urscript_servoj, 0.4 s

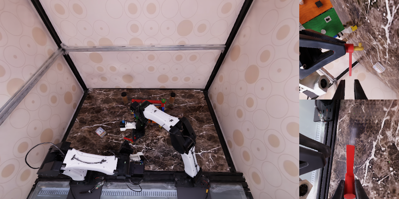R joints 46 116 99 -75 -36 -46, 197 37 136, -43 40 -81, 90 11 -42, 15. L joints -90 89 56 -69 -64 18, 154 81 160, 90 10 -43, -42 48 -77, 17. Camera -121 -72 885, 64 2 -77, 2 -100 -1
servoj([0.8001, 2.0228, 1.7308, -1.3062, -0.6198, -0.8107]) # right
rq_move(215) # right
servoj([-1.5749, 1.5545, 0.9828, -1.1993, -1.1215, 0.3225]) # left
rq_move(210) # left

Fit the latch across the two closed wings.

servoj([0.8001, 2.0228, 1.7308, -1.3063, -0.6211, -0.8107]) # right
rq_move(255) # right
servoj([-1.5744, 1.5589, 0.9824, -1.2188, -1.1197, 0.3008]) # left
rq_move(208) # left
